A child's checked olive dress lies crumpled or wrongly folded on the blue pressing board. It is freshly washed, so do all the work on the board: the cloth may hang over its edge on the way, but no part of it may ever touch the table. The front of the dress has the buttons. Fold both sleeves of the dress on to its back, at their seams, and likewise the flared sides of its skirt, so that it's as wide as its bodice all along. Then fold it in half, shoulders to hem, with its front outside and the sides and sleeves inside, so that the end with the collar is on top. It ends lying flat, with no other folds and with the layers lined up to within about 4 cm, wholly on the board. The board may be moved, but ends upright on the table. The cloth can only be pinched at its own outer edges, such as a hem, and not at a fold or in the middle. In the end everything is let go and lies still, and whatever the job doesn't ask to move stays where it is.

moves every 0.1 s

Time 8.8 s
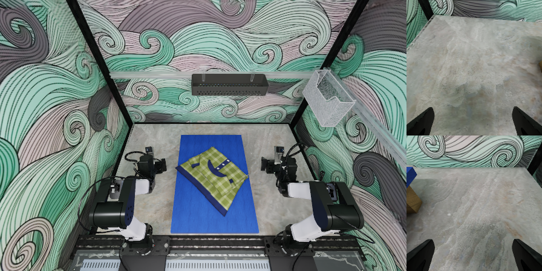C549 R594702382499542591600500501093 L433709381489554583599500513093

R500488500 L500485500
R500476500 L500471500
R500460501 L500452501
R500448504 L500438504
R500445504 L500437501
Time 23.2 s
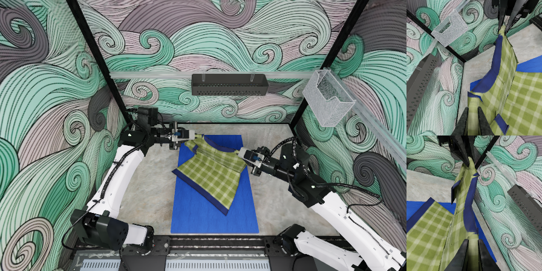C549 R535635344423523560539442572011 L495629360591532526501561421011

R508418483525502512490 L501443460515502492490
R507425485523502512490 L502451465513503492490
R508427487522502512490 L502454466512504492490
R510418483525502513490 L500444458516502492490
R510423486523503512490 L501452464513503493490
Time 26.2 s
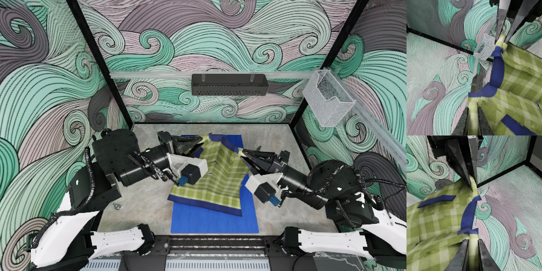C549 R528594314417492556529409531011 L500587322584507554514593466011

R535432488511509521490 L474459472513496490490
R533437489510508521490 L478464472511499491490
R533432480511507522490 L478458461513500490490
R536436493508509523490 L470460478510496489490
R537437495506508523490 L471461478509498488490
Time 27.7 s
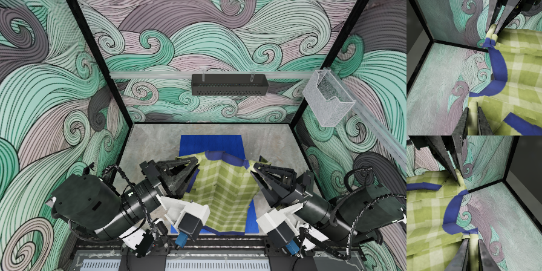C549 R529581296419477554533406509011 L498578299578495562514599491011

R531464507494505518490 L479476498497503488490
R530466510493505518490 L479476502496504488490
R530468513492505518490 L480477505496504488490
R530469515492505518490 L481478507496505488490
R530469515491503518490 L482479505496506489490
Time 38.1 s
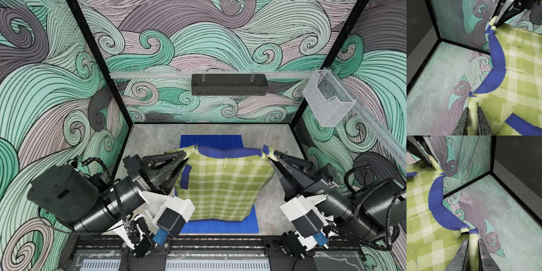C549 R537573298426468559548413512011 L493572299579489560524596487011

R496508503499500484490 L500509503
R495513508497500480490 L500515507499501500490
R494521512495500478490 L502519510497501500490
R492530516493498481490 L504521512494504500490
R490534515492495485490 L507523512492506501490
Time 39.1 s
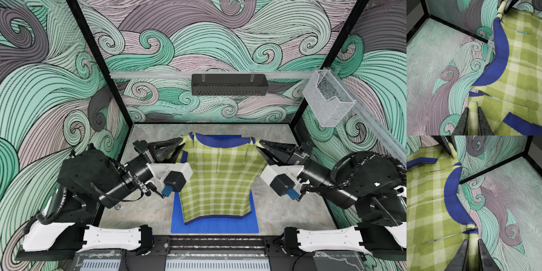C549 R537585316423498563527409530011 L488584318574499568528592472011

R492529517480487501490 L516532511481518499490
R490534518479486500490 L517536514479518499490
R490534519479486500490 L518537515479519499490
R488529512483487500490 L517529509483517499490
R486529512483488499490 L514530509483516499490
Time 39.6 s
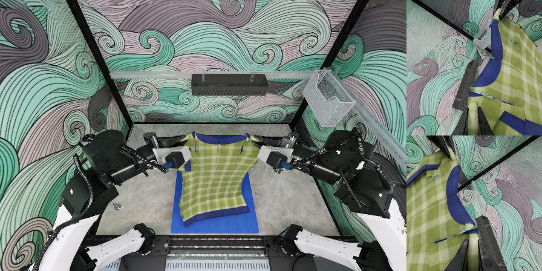C549 R537596327419511557525418551011 L490595329579512560526583450011

R485529513483489499490 L509531512484515498490
R489526516484491499490 L504530515485512497490
R488530520483493498490 L504534517484512496490
R486532520483493497490 L503532517485513495490
R486533520483493497490 L499531519486511494490
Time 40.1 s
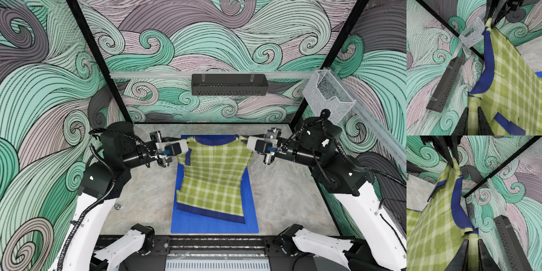C549 R532606336415523548519429568011 L488609338584521550524569432011

R489535522483494498490 L501530520487511495490
R493536523484494499490 L504531520487511496490
R494535522485494500490 L504528520489510496490
R499535522486494502490 L507528521490508499490
R503533522488494505490 L511526521491507501490
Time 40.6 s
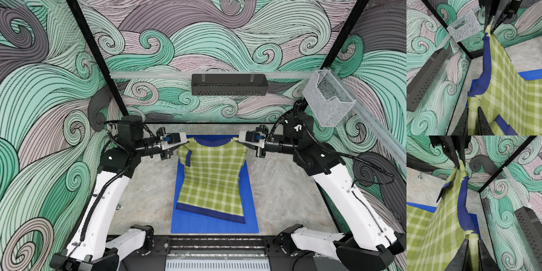C549 R531620347414533539515444581011 L489622349588528540520553418011

R505527518491495506490 L512520518493507502490
R508526517492495508490 L516519519494505505490
R510525517494494510490 L520516516496505507490
R510521515495495509490 L518512511497505507490
R511522515495495510490 L517515515496503508490
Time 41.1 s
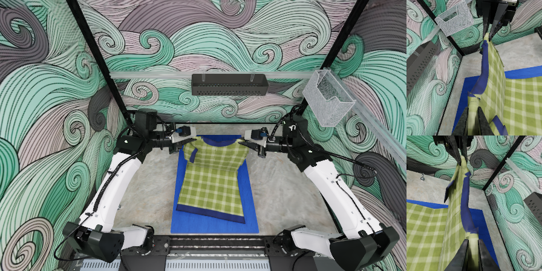C549 R537633355411530534518454587011 L495629357588536532513546412011

R511521515496494511490 L517518518495501509490
R511520514496495510490 L516518515496501509490
R510518513496495509490 L514519514496501509490
R508514510497495508490 L511516512496501508490
R508513509497496508490 L511513511497501508490
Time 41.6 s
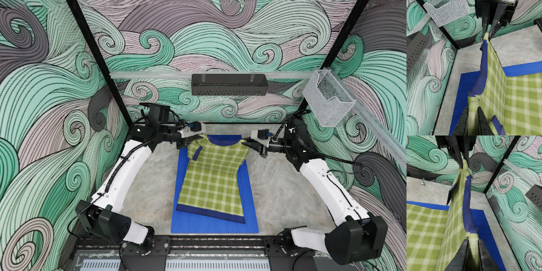C549 R542641361407521531521460589011 L501634363584545529508542410011

R507514508496496507490 L510513509497501507490
R504511506497497505490 L507512505498501506490
R504509505497497504490 L505511504498502505490
R503508504497498503490 L505509503498502504490
R504510504496498503490 L506509504498502504490
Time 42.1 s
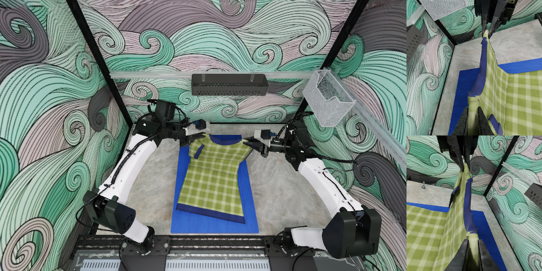C549 R544643363406517529521462590011 L503636366582550528506540409011

R504512504496498503490 L507510503498502504490
R505513504495498503490 L507509503498502504490
R505513505495499503490 L506509503498502504490
R503510503496499502490 L505507501499502503490
R502508502497499501490 L503507500499502502490
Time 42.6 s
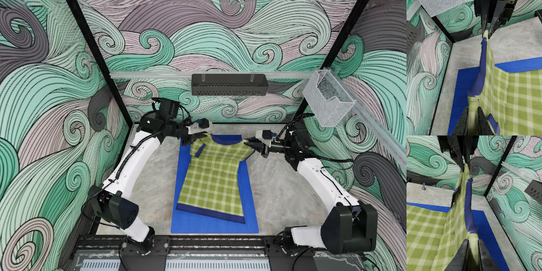C549 R545646365405515529522465591011 L505638368581553526505538408011

R501506501497499501490 L503506499
R501506501497499501490 L502506499
R501507501496499501490 L502506499
R501508500496499500490 L502506499
R501507500496500500490 L503505499
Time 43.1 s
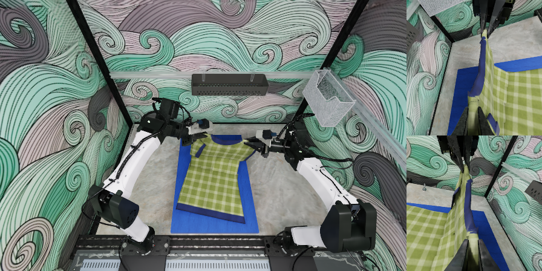C549 R546646365405514528521465591011 L505638368581553526504538408011

R500505499 L502504499
R500503499 L501501498
R500502499
hold
hold
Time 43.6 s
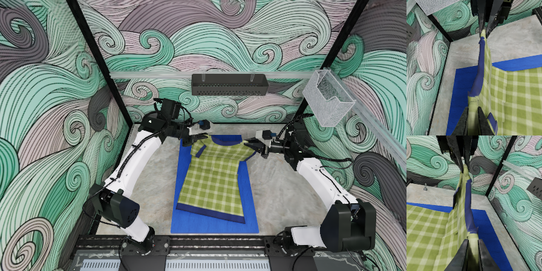C549 R546647365405515527521467592011 L505639368580554525503538407011

hold
hold
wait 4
R499505506 L499505506
R498511512 L498511513500502500490
R496520520501502499490 L496521524500503499490
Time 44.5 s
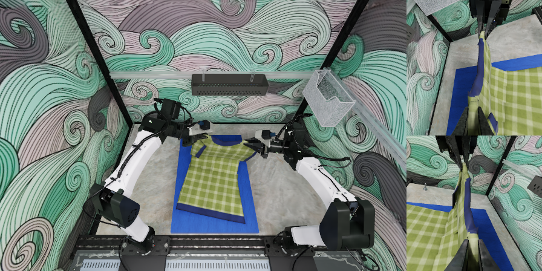C549 R546648366405515527522468592011 L506640368580554524502538408011

R495526526501503499490 L496530533500505499490
R496518522502504499490 L495524529500503498490
R495516524503504498490 L495523528501504497490
R492516526504503498490 L495520528502504496490
R491516526503502498490 L495520527502504496490
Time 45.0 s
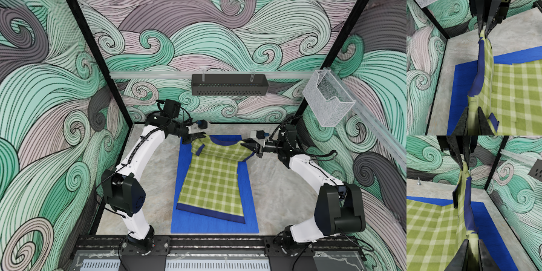C549 R545660375406517530524472593011 L504651379581555520499536407011

R490518530502502497490 L493526531499503495490
R490514532503501496490 L491527531499502494490
R490507531504500496490 L491522528499502494490
R489509532503499495490 L490524528498500493490
R487513532501498494490 L489526528497499492490
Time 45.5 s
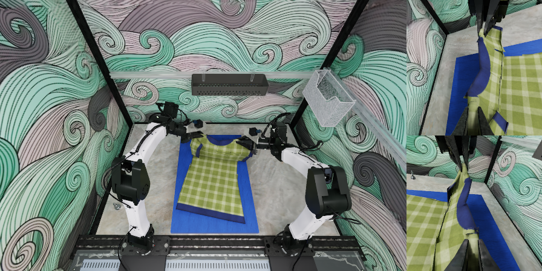C549 R542668385407522529523475594011 L501662389584552517500532405011

R487514528501498494490 L490523525497499492490
R487519528499498493490 L488529526495498493490
R487521528497498492490 L488534526493496493490
R488516525499499492490 L490530522493496494490
R488520525498500491490 L489533523492494495490
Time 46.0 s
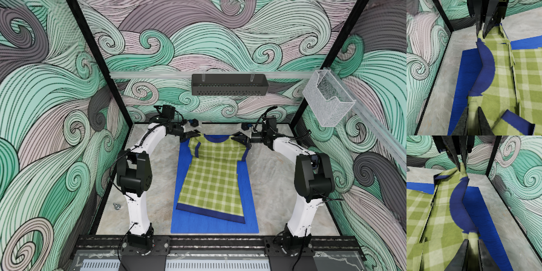C549 R538675396408529525520479596011 L497671398586548519505528404011

R488524524496501490490 L488535525492493495490
R490518521498501492490 L490529519493494496490
R490522521497503491490 L489534519492492497490
R491523521497504490490 L490535520492491498490
R489524527497505488490 L490538524492489500490
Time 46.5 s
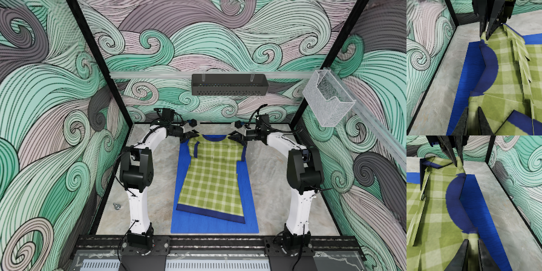C549 R535683404412539526521484596011 L496680405586546522513523403011

R490525526497505488490 L489541526492489503490
R493520518498504490490 L489535520493490503490
R495519514498503490490 L489529519494491505490
R495516513498502491490 L490523518495492505490
R494515514499502491490 L490522518496493506490
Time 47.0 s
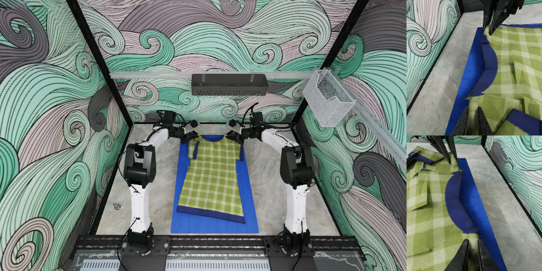C549 R534690410418550528525487596011 L494689411582551527520519404011

R494513510500501493490 L491521513495494505490
R495513508500501493490 L492522509494495505490
R495510508500500494490 L493521508494496505490
R495509510501500494490 L494520508494496505490
R495509509501500494490 L493521508494496505490
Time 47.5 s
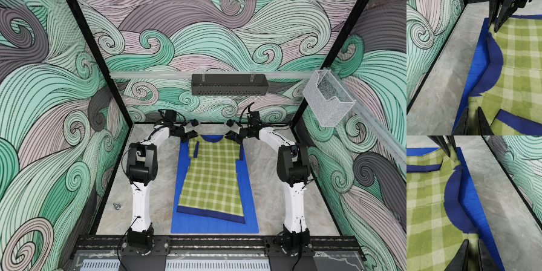C549 R534694413422555528527489596011 L493692414578555528522518404011

R494510508501500494490 L493521506494496505490
R494509507501500494490 L494521506494496505490
R494506506502499496490 L494518504495497504490
R495504504502499497490 L495516502496497503490
R495502504503498498490 L496514501496498502490
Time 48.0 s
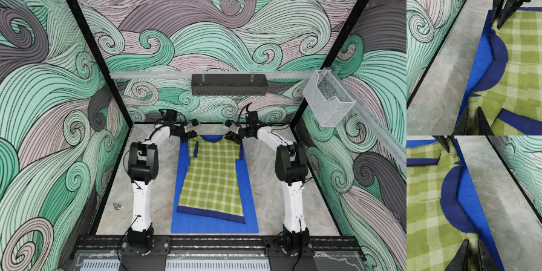C549 R534696414424559528528490596011 L492694416576558529524517404011

R495502504503498498490 L496514501496498502490
R495501504503498498490 L497513500496498502490
R496501503502498498490 L497513501497498501490
R497501502 L497511501497499501490
L498509500
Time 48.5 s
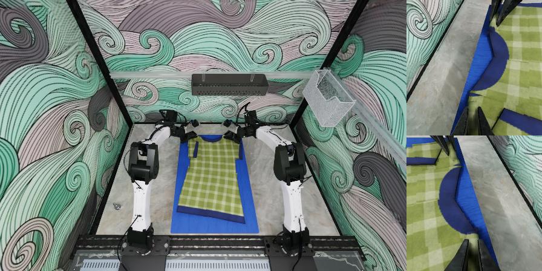C549 R532696415425559528526487596011 L492697416575560528524515404011

L498505500
hold
hold
hold
R500500500500501500522 L500500500500500500522
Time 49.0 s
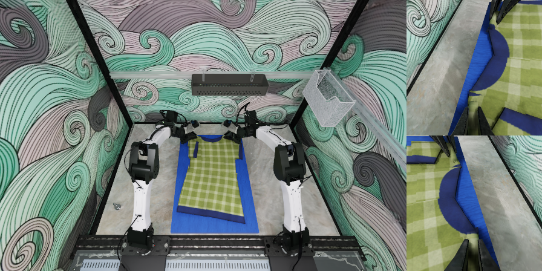C549 R532696415425560528525487596011 L492697416575560528524514404011

R500499500500501500522 L500500500500500500522
R500499500500500500518 L500500500500500500518
hold
hold
hold
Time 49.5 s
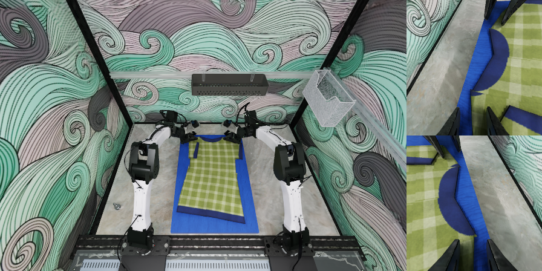C549 R533697415425560528525487596032 L492697416575561528524514404032

hold
R500488500 L500489500
R499478499 L500479499
R500460499500501501500 L500463499500499500500
R501449497500502501500 L500453498499499500500
R503452493497510500500 L499456495495494499487
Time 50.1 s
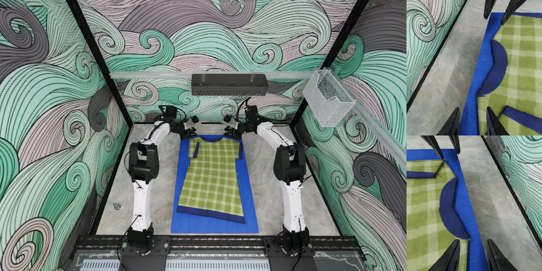C549 R532687416425559529526486595032 L492688417574560528525514404029

R505457489495517500500 L499463492491490498487
R507467486493523500507 L498478487486487497483
R509474487493525500507 L498479486486486497490
R512481491495527500506 L499476485488485497492
R515486493495529500500 L500476483489485497500
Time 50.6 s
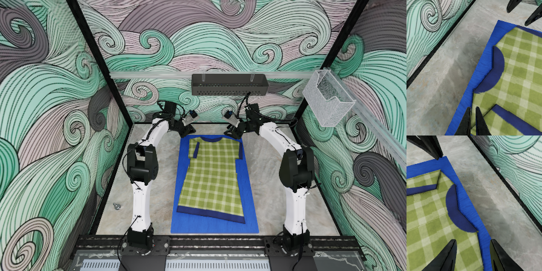C549 R534681411435565540548494588041 L490684414571564529540496409005

R519488490496530500500 L501479481489485497493
R520484489497530500500 L501481481489485497500
R522483487498530501500 L500483480490485496500
R524482487499529501500 L499484480491485496500
R525486485499530501500 L499484480491485496500
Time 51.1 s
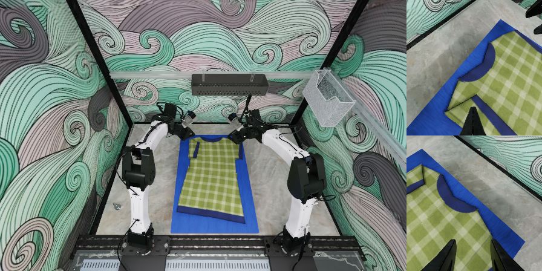C549 R540681403452571552573499568041 L489684406567568529556478420000

R525488484498530500500 L500482482492485497500
R525489483498530500500 L501483483493485497500
R526490483498530500500 L501485482493484497500
R527494482497530500500 L500487483492484496500
R527498481496530500500 L499488485492484496500
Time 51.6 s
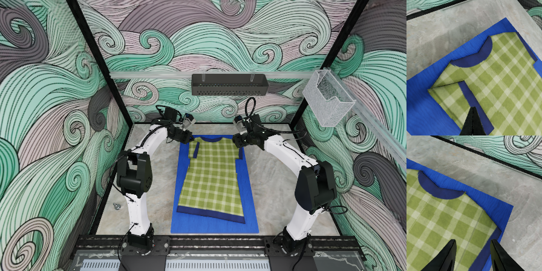C549 R546681396471575560591501542041 L488684398563572529569465437000

R525502483496530500500 L499491488493484496500
R523504484496529500500 L500493489493485497500
R519501488498523500500 L501492492496489498500
R517501490498522500500 L501492495497490498500
R516500491499521499500 L501493496497490498500
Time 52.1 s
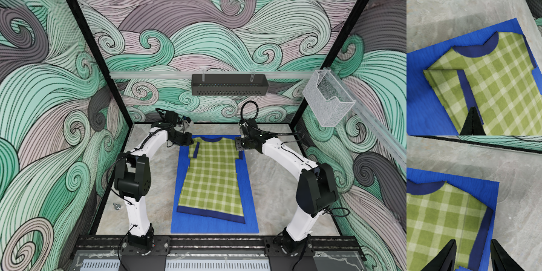C549 R551684392488579560599502516041 L488686394560575529577456454000

R514501492499521499500 L500494495497490498500
R512499494500516499500 L501491497500493498500
R512500496500515499500 L501490497501494498500
R512502497499515499500 L502490498501494498500
R510504497499517499500 L502491497500493498500
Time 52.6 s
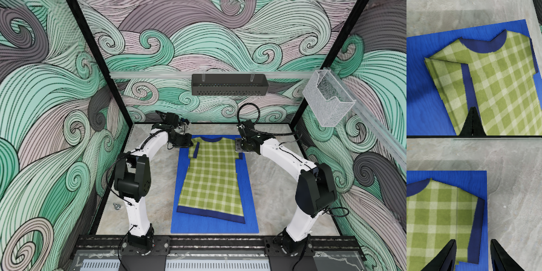C549 R553686389497581558600502502041 L487689393558576528580452465000

R509504498499516499500 L502492497500493498500
R508502500500512498500 L502490498501495499500
R508498501501509498500 L502487499503497499500
R507496502502506499500 L502486500505499499500
R506495502502505499500 L502485500506500499500
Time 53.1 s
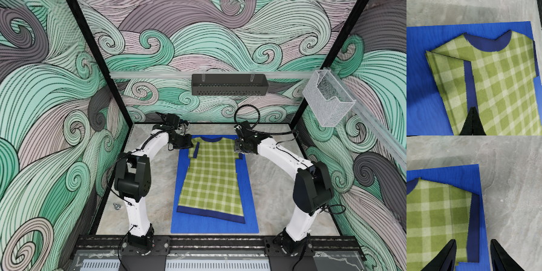C549 R554688388504583556600501491041 L487690392557577528582449472000

R505495502502504499500 L502485500506500499500
R504496502502503499500 L502487500505500500500
R503497502 L501492500504500500500
R502498501
R501498501 L499503500
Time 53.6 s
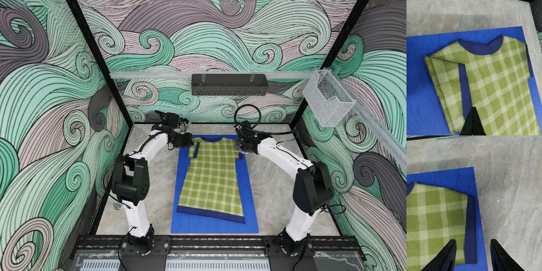C549 R555687389507582557599500488041 L488686392558575532581450470000

L499503500
hold
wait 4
R499507501501499500500 L500509500
R499515502501498500500 L501517500
R499516501 L501516500
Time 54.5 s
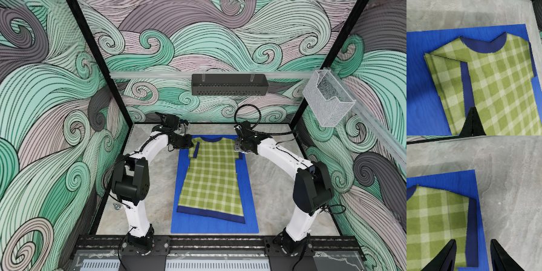C549 R554688390506581558599501488041 L488689391557576532582451470000

R500522498 L501516502
R500522499 L501514504
R500523498 L501516504
R501523498498498499500 L501517503
R500521498498498499500 L501514503
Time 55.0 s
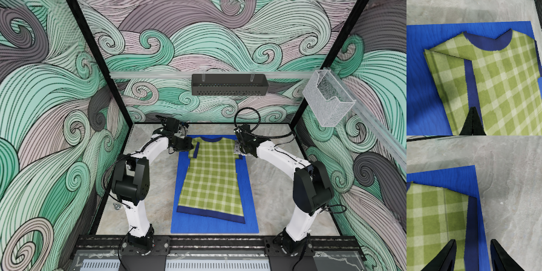C549 R554691390506580559599502488041 L488693391558575533581451469000

R501521498497498499500 L501515503
R500522497497498498500 L501516503
R501523497497498498500 L501518502
R501524496496498498500 L500519502
R501521496496498498460 L500518501
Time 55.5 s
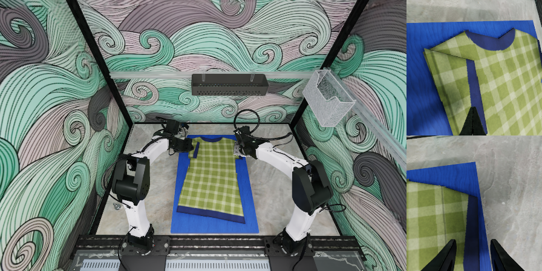C549 R554694390506580560599502488030 L488695391558574534581451469000

R501518496497498498460 L500514502
R502516496497498498481 L500512502
R502516495496498498500 L500511502
R502515495496498498500 L500511501
R502515494496498498500 L500511501
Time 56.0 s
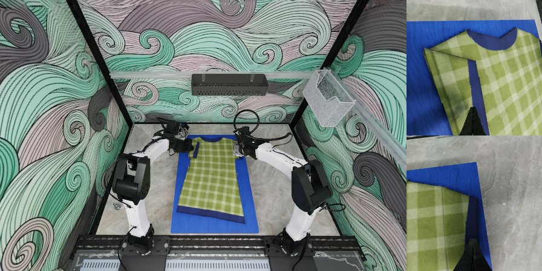C549 R554695391505579561599502488000 L488697392558575533581451469000

R502515494496499498500 L500510501
R501514494496499499500 L500505501
R500513494495499499500 L500502500
R500505497 L500502500
R500502497 L500502500
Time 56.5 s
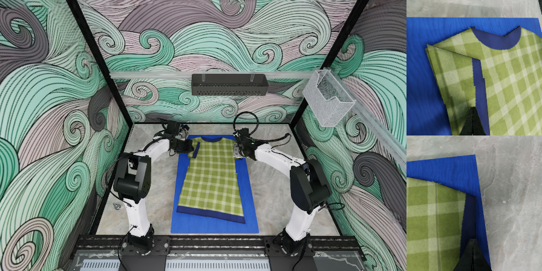C549 R555698390506580559599501489000 L488698392558575533581451469000

R500502497 L500502500
R500502497
R500502497 L499502499
R500502498 L499502499
L499502499
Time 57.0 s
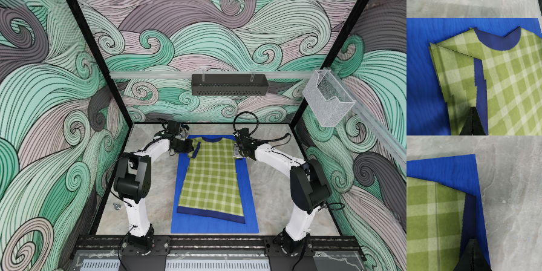C549 R555698390506581559599500489000 L488698392558575533581450469000

L499502499
L500502499
L499502499
L499502499
L499502499
L500502498
R500493499500500501520 L500502498
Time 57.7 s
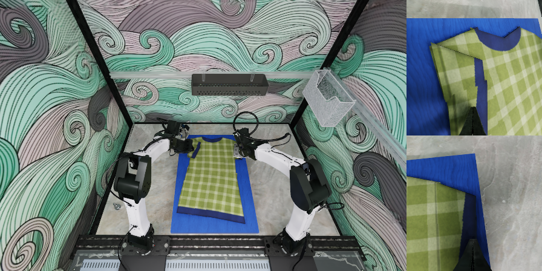C549 R555698390506581558599500489003 L488698392558575533581450469000

R500485499500500501520 L499502499
R500474499500500501535 L499501499
R499463501501500501521 L499501499
R498456504504500502525
R499452508507501502514
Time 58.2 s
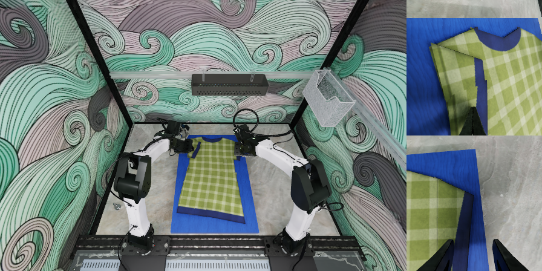C549 R555694387506585552600499490047 L488698392558575533581450469000

R500461508508501501507
R501468508508501501500
R501472509509501501500
R500472510510501502500
R499471512511501502500
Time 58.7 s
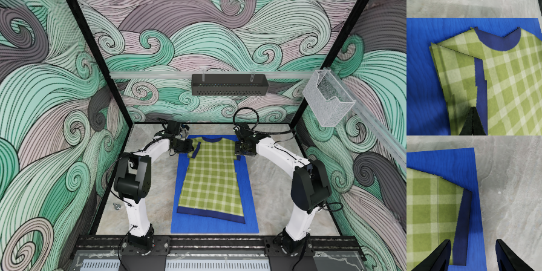C549 R555692386507587549600498491053 L488698392558575533581450469000

R499471513511501502500
R499471513511501502500
R500474511510502502500
R501481508508502501500
R501491505504501500500
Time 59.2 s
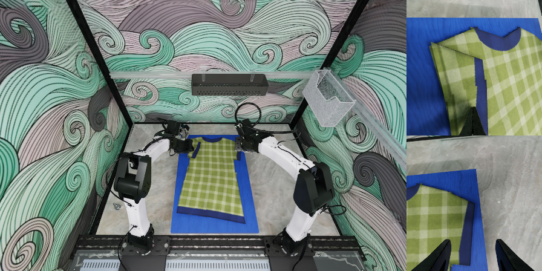C549 R554684389505582557599501490053 L488698392558575532581450469000

R501500502
R500504500
R500504499
R500504499
R500504499
R500504499
R500504499
R500504499
R500504499
R500504499
R497510497505503499500
R494515495510505498500
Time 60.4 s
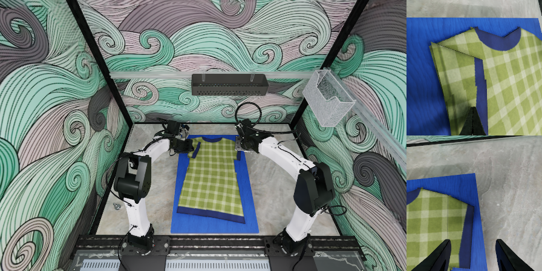C549 R554686389507580559599500489053 L488698392558575532581450469000

R493523493514507498500
R493516495516507500500
R496501503516507502500
R498494508514506504500
R499494508511505504500
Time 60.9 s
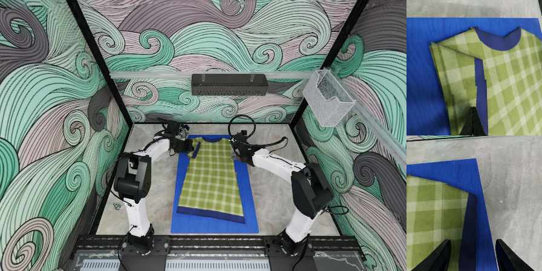C549 R552695387512574566599497485053 L488698392558575532581450469000

R500500503507504503500
R500503500505503502500
R500503499504502502500
R500505498503502502500
R500507498
